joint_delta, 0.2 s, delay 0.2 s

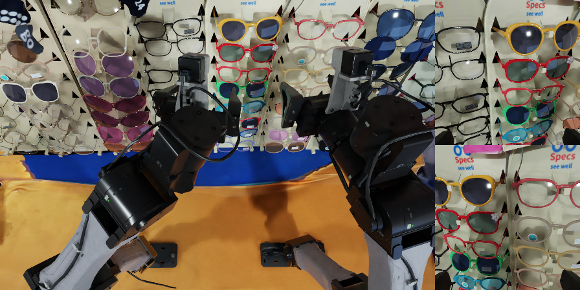R joints 15 71 112 -59 2 6, 305 -154 490, 92 21 -32, 19 -98 -9, 91. L joints -49 83 121 -62 -33 -20, 296 30 485, 92 -22 -34, -20 -98 9, 91. Camera 48 18 903, 33 -2 -94, -1 -100 2

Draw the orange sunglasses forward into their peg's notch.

R502500507448485504501 L490507526435473482501
